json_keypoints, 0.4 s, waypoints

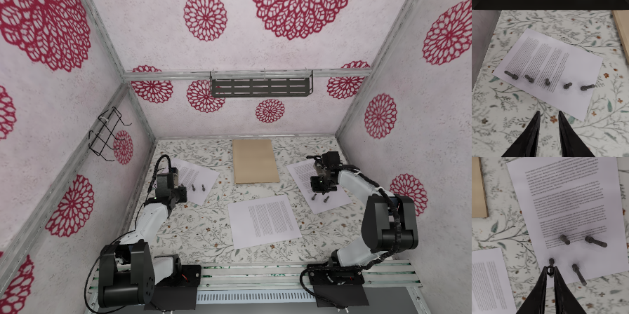R 338 -305 77, 30 3 -95, 0 -100 -3, 12. L 319 323 100, 65 3 -76, 6 -100 1, 28. Camera -125 61 880, 63 0 -77, -1 -100 -1
{"right": {"points": [302.4, -308.6, 191.8, 338.4, -289.4, 77.8, 338.5, -321.1, 76.9]}, "left": {"points": [241.4, 319.4, 191.1, 320.4, 299.5, 99.8, 317.6, 347.2, 99.5]}}

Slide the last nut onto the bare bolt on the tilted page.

{"right": {"points": [296.3, -308.7, 186.3, 327.8, -296.7, 70.7, 327.8, -316.7, 70.4]}, "left": {"points": [240.9, 318.5, 191.7, 320.2, 299.4, 100.5, 317.2, 347.0, 100.4]}}
